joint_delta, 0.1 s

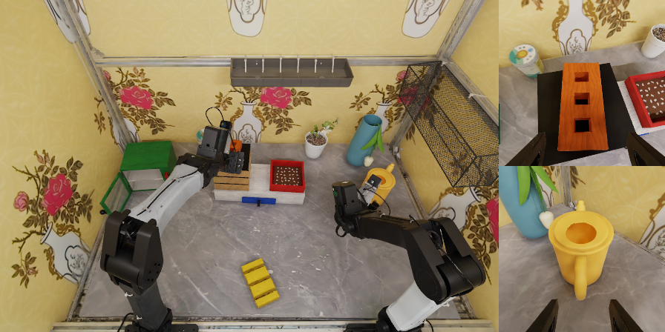R joints 16 95 43 8 51 38, 392 -329 107, 65 -63 -43, -70 -72 0, 48. L joints -22 101 87 -26 -5 -5, 477 131 224, 73 -20 -65, -26 -97 1, 75. Camera -130 61 894, 65 0 -76, 0 -100 0

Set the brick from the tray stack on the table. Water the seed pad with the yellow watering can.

R500500500500502500501 L499500499514490503501
